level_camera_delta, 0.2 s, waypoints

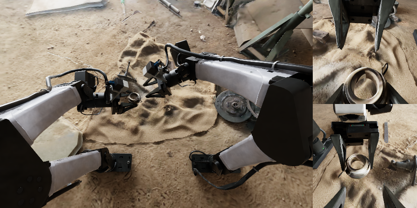R -39 415 233, -88 42 -19, -18 6 98, 52. L -100 444 203, 89 42 21, 27 -9 -96, 56. Camera 589, 0 93 38, 100 0 0

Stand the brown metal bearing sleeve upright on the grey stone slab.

R537487528506526499501 L450486516507480507489
